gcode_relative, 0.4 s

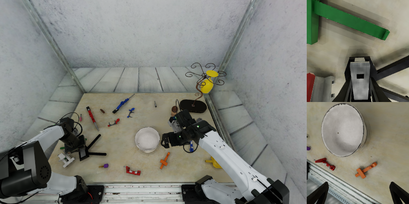R 208 -148 164, 15 41 -90, 27 -89 -36, 98. L 221 387 37, -1 -1 -100, 49 -87 0, 26. Camera -55 -55 792, 66 -1 -75, -1 -100 0

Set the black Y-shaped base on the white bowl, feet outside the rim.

T2 G91 G1 X51.4 Y-54.3 Z43.0 A0.4 B-0.2 C-6.1 S0.2
